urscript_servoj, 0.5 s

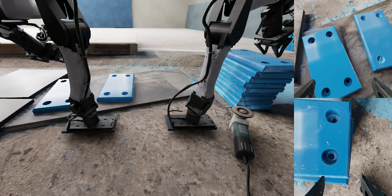R joints -64 92 105 -73 12 17, 131 -581 296, 3 -54 -84, -100 -8 2, 57. L joints 67 80 78 -79 43 74, 205 422 239, 67 -14 -73, -19 -98 2, 91. Camera -416 4 419, 84 -4 -54, -4 -100 1
servoj([-1.1230, 1.5995, 1.8327, -1.2774, 0.2171, 0.3045]) # right
rq_move(97) # right
servoj([1.1722, 1.3996, 1.3681, -1.3719, 0.7483, 1.2919]) # left
rq_move(1) # left

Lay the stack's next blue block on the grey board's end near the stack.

servoj([-1.1622, 1.7027, 1.7870, -1.2025, 0.1882, 0.3329]) # right
rq_move(0) # left
